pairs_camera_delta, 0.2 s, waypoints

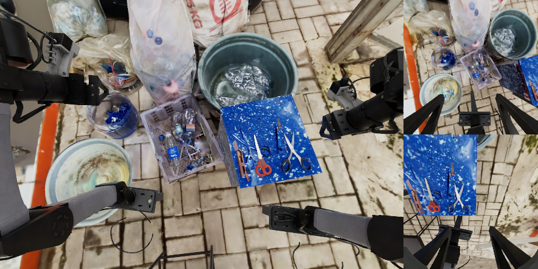R 386 -13 536, 5 28 96, 98 -19 0, 70. L -301 -116 491, 12 -17 98, 99 7 -11, 92. Camera 713, -6 -30 -95

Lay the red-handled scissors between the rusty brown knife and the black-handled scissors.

R: position x=+3 y=+1 z=-4 rotation rx=-0.9 ry=-0.3 rz=-1.1 | L: position x=+0 y=+0 z=+0
